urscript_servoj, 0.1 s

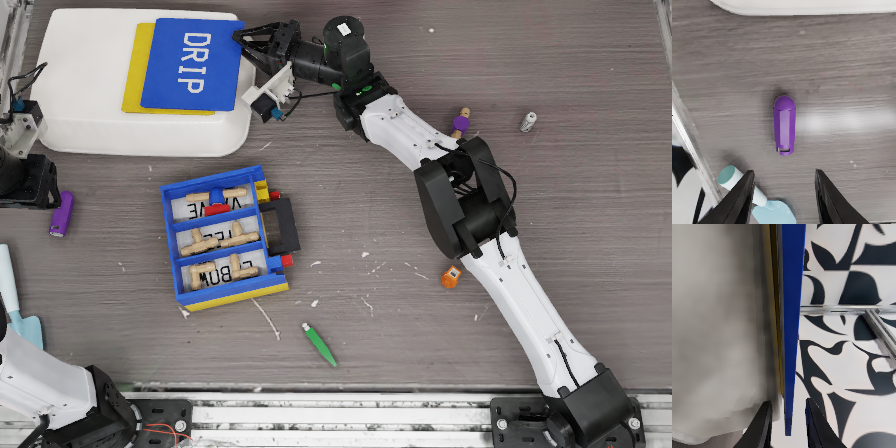R joints 30 172 140 31 -41 -91, 564 148 80, 33 95 -1, -1 1 100, 25. L joints 23 102 78 -65 0 27, 300 428 85, 0 0 -100, -6 -100 0, 48. Camera -8 -7 851, 33 1 -94, 0 -100 -2
servoj([0.5316, 2.9984, 2.4373, 0.5359, -0.7200, -1.5900]) # right
rq_move(186) # right
servoj([0.3983, 1.7875, 1.3578, -1.1356, 0.0024, 0.4676]) # left
rq_move(124) # left

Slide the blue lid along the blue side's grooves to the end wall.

rq_move(199) # right
